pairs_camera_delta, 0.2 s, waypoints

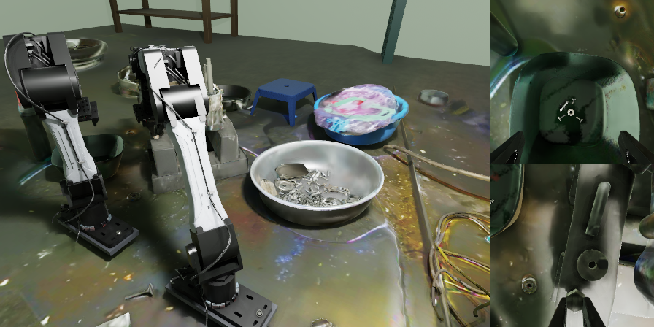R -267 -95 915, -18 63 76, 89 -23 40, 16. L -513 -119 948, -20 44 88, 93 -20 31, 88. Camera 565, 0 -86 -52

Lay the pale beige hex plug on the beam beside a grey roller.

R: position x=+0 y=+4 z=+6 rotation rx=+0.3 ry=+0.3 rz=+0.1 grip=-5 | L: position x=+0 y=+0 z=+0 rotation rx=+0.0 ry=+0.0 rz=-0.1 grip=-1
